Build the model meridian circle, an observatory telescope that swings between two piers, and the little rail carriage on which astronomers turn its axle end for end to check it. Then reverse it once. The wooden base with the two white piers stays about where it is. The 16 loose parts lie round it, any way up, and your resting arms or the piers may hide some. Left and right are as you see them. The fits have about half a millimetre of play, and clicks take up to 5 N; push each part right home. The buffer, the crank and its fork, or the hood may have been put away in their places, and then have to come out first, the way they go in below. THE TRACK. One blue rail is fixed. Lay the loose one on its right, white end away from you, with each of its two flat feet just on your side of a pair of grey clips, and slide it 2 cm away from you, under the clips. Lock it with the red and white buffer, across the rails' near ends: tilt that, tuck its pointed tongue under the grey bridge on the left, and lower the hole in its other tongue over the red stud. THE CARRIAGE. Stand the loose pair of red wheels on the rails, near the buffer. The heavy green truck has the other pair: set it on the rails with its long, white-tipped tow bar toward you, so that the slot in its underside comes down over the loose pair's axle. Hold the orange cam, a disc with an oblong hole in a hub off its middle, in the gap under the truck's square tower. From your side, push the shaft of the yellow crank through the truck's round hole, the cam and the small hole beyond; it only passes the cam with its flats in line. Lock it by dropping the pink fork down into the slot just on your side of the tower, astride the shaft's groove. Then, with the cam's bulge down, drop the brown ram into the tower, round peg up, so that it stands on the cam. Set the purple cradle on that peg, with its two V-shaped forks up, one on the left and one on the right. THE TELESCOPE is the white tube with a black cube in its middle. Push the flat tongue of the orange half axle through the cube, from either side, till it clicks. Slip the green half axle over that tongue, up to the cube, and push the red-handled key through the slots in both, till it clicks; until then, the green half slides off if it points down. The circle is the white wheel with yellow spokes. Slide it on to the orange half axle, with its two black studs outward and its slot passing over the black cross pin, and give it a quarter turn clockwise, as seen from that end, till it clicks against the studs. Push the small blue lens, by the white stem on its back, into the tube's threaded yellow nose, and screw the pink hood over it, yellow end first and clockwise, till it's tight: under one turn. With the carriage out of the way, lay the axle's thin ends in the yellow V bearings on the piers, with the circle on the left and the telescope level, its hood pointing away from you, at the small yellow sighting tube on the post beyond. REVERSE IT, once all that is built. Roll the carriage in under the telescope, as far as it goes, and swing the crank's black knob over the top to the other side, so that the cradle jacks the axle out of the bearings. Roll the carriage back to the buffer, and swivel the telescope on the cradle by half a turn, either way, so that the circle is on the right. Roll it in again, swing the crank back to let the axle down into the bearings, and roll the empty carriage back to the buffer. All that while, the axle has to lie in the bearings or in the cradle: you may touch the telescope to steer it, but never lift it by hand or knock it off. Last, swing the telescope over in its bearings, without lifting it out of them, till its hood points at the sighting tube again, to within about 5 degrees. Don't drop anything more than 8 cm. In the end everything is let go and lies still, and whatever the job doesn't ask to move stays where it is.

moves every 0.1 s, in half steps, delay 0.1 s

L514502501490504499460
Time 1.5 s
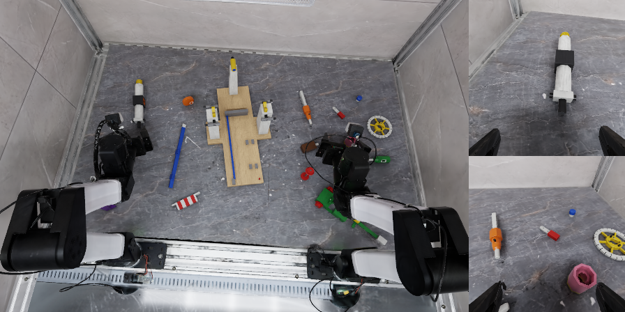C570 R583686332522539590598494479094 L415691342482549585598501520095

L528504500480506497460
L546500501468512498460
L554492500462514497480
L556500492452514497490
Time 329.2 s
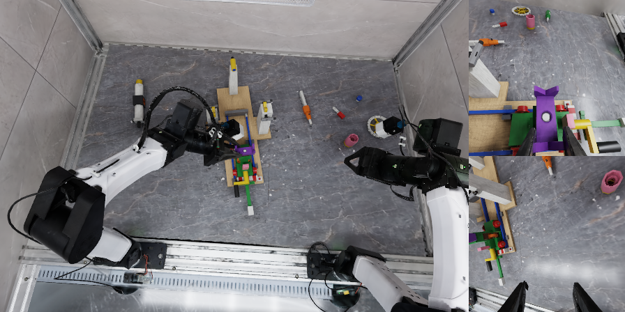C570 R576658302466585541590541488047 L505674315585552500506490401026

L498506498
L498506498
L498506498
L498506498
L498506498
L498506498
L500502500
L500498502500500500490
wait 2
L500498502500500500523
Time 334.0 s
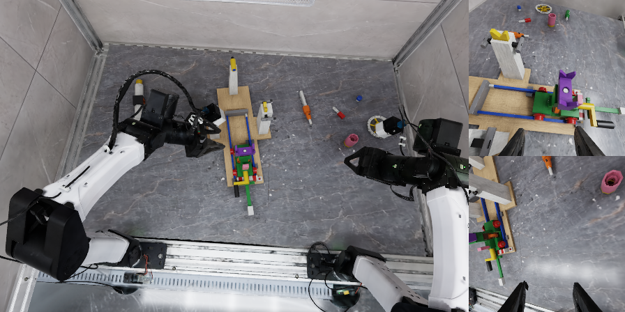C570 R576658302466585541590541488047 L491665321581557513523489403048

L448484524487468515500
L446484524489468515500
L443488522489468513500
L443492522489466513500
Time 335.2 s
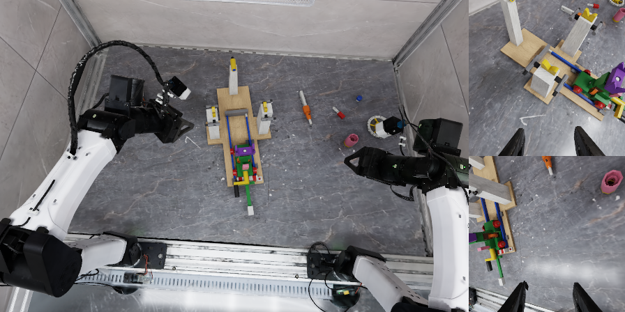C570 R576658302466585541590541488047 L468659333557572539567486427048

L443520538493464511500
L443524542493464511500
L441532546493464511500
L440538552495464510500
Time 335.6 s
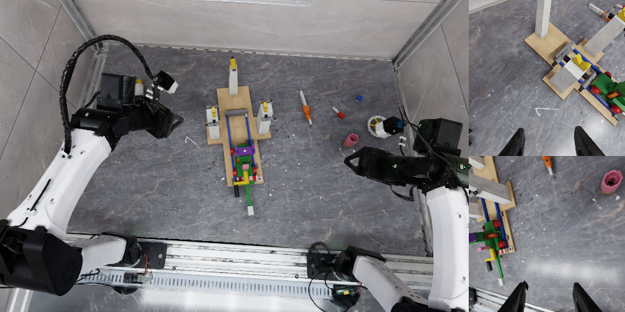C570 R576658302466585541590541488047 L459660338547576546578488439048

L438546556495464508500
L438548558497464508500
L438554558497464508500
L438560556497464508500
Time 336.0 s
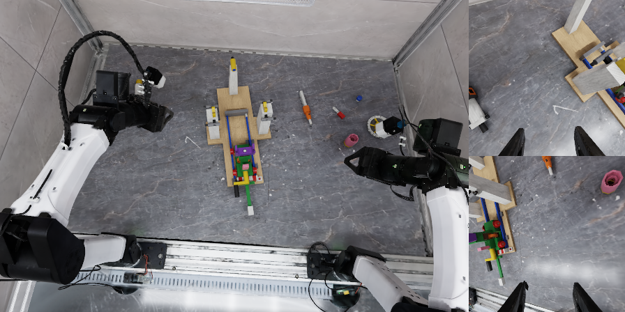C570 R576658302466585541590541488047 L450665344536579550588489454048

L434568555497464508500
L432574553497464510500
L429580547497464510500
L431582543497464508500
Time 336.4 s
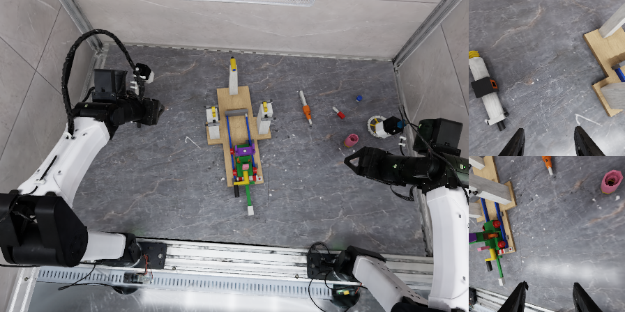C570 R576658302466585541590541488047 L441671352524580555595492469048

L429582539497464508500
L428580537497464508500
L446564528498472506500
L451558521498474506500
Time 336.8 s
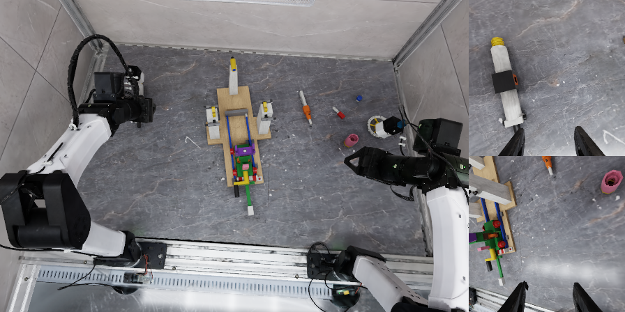C570 R576658302466585541590541488047 L431680357513582556599494485048

L455556517498476506500
L455558515498478506500
L457560509496480506500
L460556507494482506500
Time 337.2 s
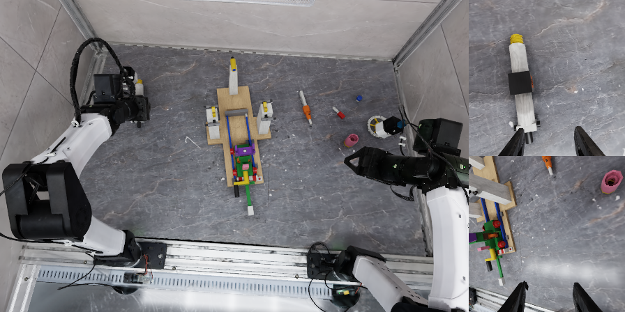C570 R576658302466585541590541488047 L426684360506581558600496495048

L466548506496484504500
L470546504496486504500
L476540502496490504500
L478542500496490504500
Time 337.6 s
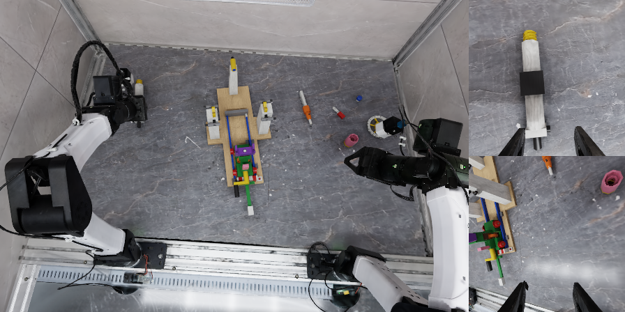C570 R576658302466585541590541488047 L422687361502581558600497501048

L478546498494490504500
L476550498494488504500
L476548498494490504500
L480544495494492502500
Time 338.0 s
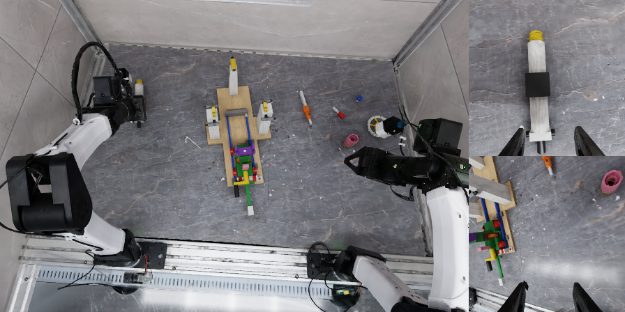C570 R576658302466585541590541488047 L421688362499581559600498504048

L484538495494494502500
L486536495494494502500
L488538495494494502500
L488538495494494502500
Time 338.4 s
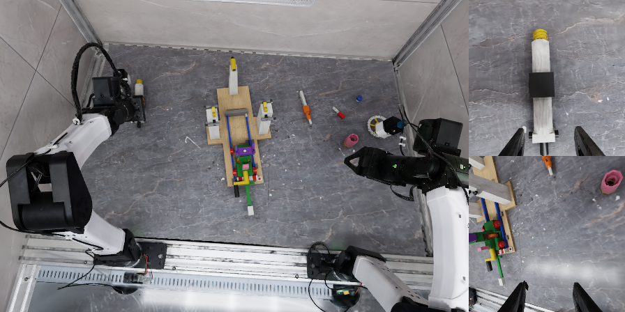C570 R576658302466585541590541488047 L419689362498581559600498505048

L490532495494496502500
L494518496
L496502500
hold
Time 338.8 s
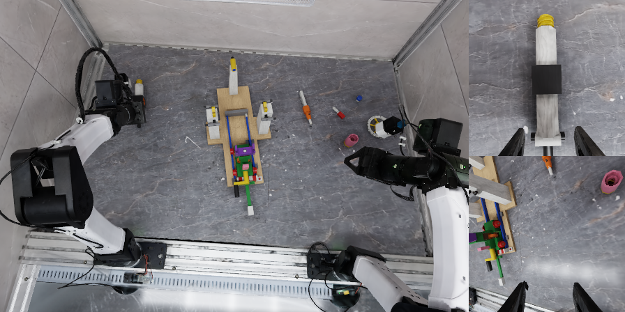C570 R576658302466585541590541488047 L418693361497583556600499507048

hold
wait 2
L501514508
L501526516
L501528516
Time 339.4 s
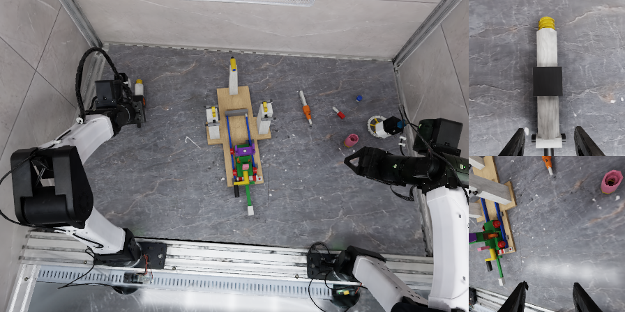C570 R576658302466585541590541488047 L418694362496582557600499507048

L501526518498500502500
L500516522
L502510524
L502506528
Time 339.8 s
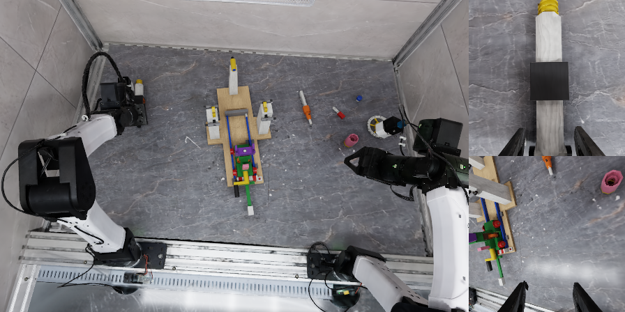C570 R576658302466585541590541488047 L418700362496584554600500508048

L504496526506502502500
L504492530508502501500
L504494530508502501500
L504498528506502502500
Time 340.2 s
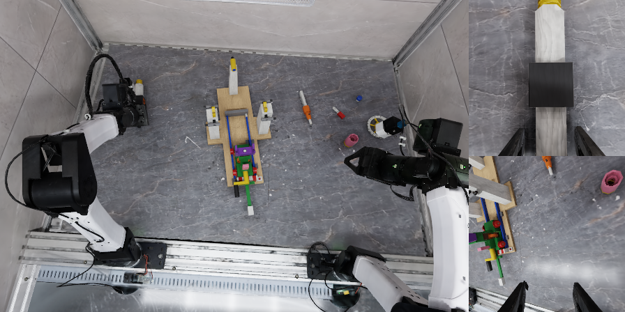C570 R576658302466585541590541488047 L417703363495584554600501508048

L504498526
L504494526
L504488526
L506488522
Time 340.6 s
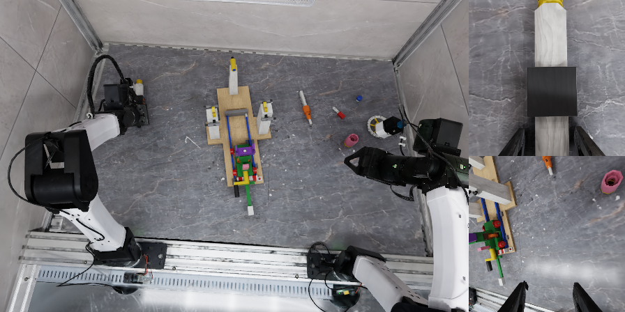C570 R576658302466585541590541488047 L417704364495584554600501508048

L505488518
L505488518
L505488518504502500466
L503490514504502500466
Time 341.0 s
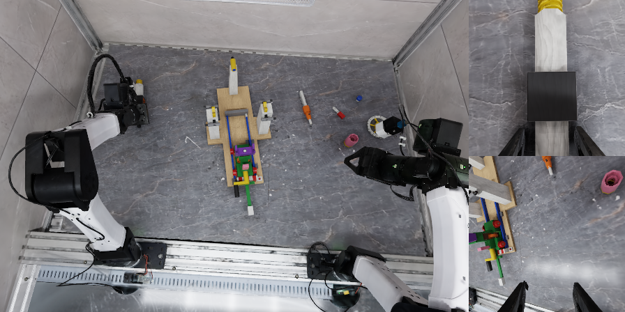C570 R576658302466585541590541488047 L417704365495583555600501508040

L503496508502502500482
L502498504500502500487
L502496504500502500487
L500496504500500500487
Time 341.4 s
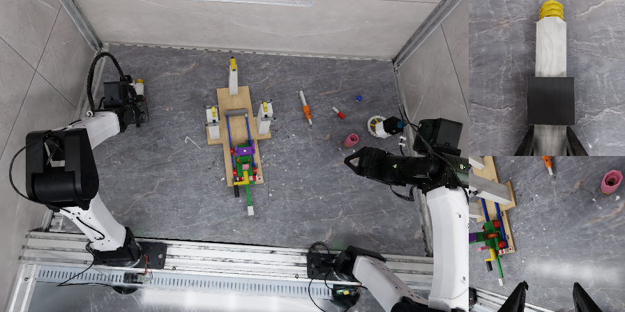C570 R576658302466585541590541488047 L417703367495583556600501508028

hold
hold
hold
hold
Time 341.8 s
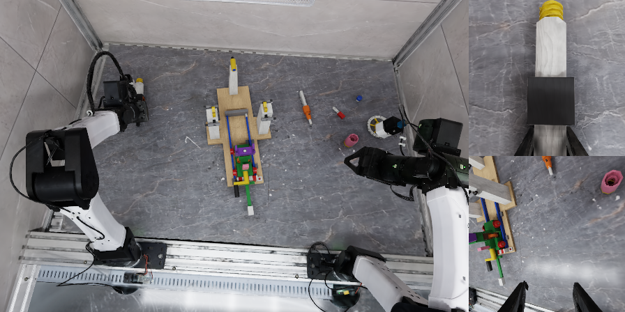C570 R576658302466585541590541488047 L417703367495583556600501508028

hold
hold
hold
R497510516504498496490
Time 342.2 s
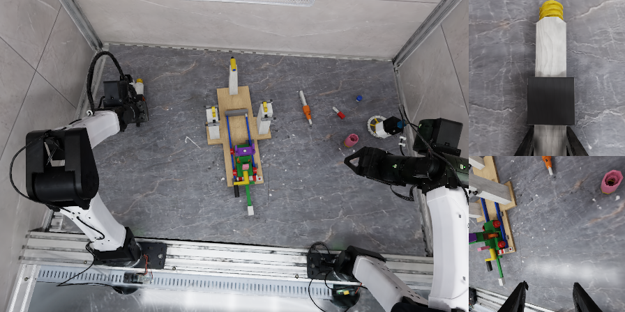C570 R576658302466585541590541488047 L417703367495583555600501508028

R496518530505496492490
R495532548509494487494
R494544559509494485500
R497548570513496483500
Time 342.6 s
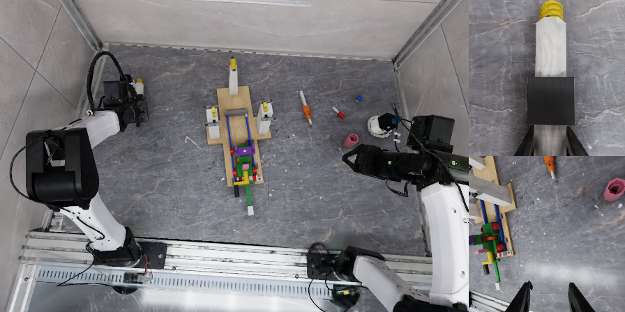C570 R574660306467585542592539492038 L417703367495583555600501508028

R497546578517496481500
R500546584521496481500
R500544588523496480500
R500542590523496478500
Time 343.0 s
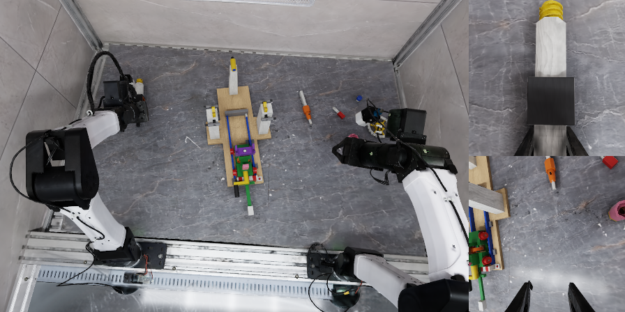C570 R572668315471585544595533498038 L417703367495583555600501508028

R500540592525496478500
R496540590525496478500
R496542588525496480500
R492542589527496480500
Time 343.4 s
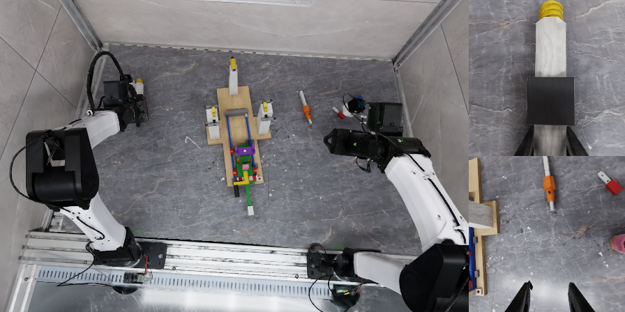C570 R570676327477584549597525504038 L417703367495583555600501508028

R492540589527494478500
R492538587527494478500
R494536587529494478500
R499520566525496482500
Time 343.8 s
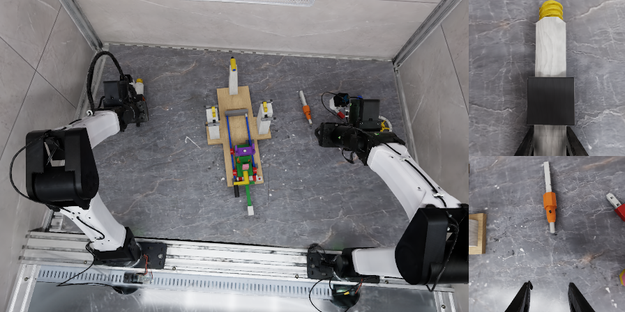C570 R568685338482582554598516509038 L417703367495583555600501508028

R498514562523496482500
R500512556521496484500
R498516554519496485500
R498512550517496487500
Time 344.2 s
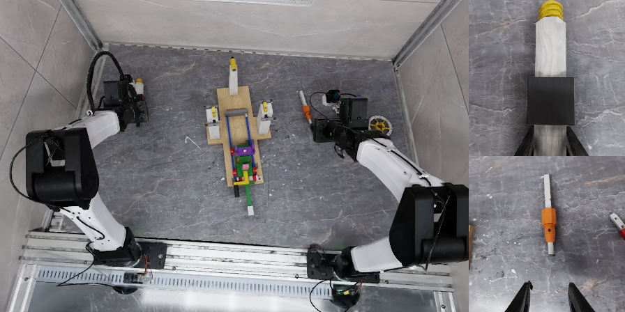C570 R567690345485580558599510512038 L417703367495583555600501508028

R497500548517496489500
R499494546517496491500
R499490544517498491500
R499488544517498491500
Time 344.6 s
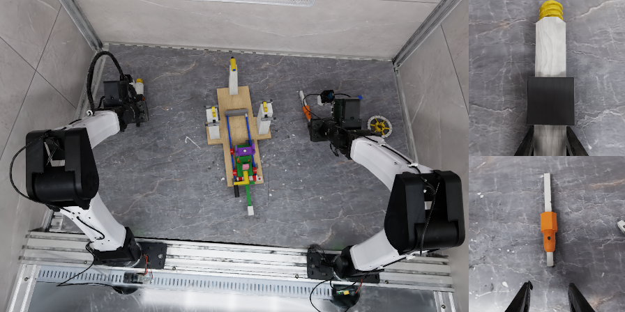C570 R566694348487579559599506514038 L417703367495583555600501508028

R497488542517498491500
R497488542518498493500
R497488538516498493500
R498484534514498493500
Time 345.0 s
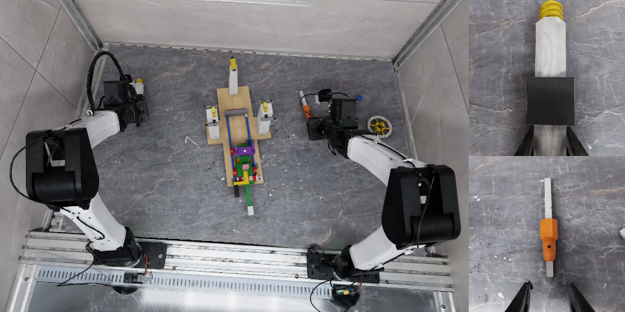C570 R566696350488578561599503515038 L417703367495583555600501508028

R498480530514498495500
R500478528512500495500
R500480526512500495500
R500482524512500495500
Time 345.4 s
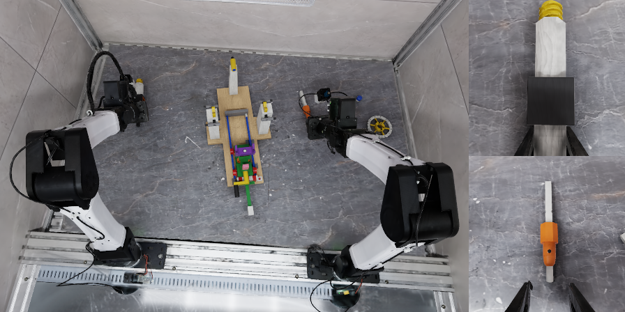C570 R565696352488577562599502516038 L417703367495583555600501508028

R499486520510500497500
R501492512
R501496508
R500498504
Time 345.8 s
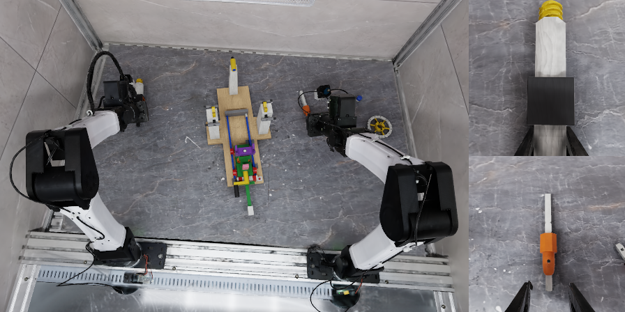C570 R565694354489575566599500516038 L417703367495583555600501508028

hold
hold
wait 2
R499512510
R497522520
